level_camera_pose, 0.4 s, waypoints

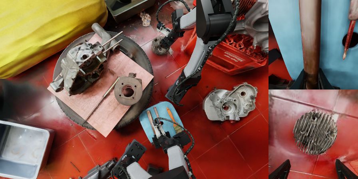R 214 837 421, -14 98 13, 69 1 73, 82. L 140 835 -181, -17 98 7, 93 14 33, 23. Camera 971, 0 99 12, 100 0 0
R554709355486598513569501573082 L535709205483598507593514533023

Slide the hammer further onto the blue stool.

R554709355486598513569501573083 L536709205485599509594511531036
